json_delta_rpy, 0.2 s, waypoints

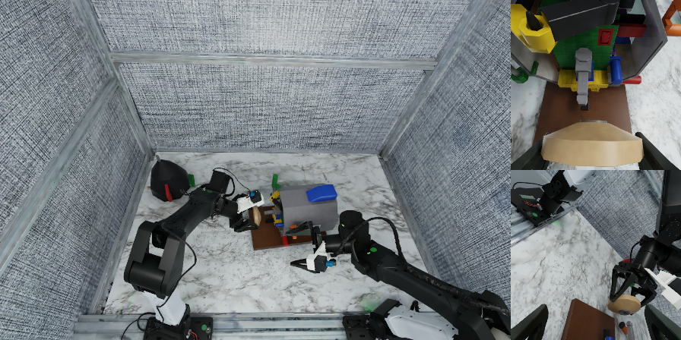R 183 -33 190, 0 97 -24, 69 18 71, 91. L 324 75 122, 5 -78 -62, -99 -11 6, 76. Camera -92 98 900, 63 -3 -78, -1 -100 3

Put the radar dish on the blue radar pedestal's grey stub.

{"right": {"position": {"x": 0.6, "y": 0.2, "z": 0.0}, "rotation": {"roll": -0.5, "pitch": 0.0, "yaw": -0.1}, "grip": 0.99}, "left": {"position": {"x": 10.5, "y": -0.4, "z": 1.5}, "rotation": {"roll": 1.3, "pitch": -2.3, "yaw": 2.1}, "grip": 0.37}}
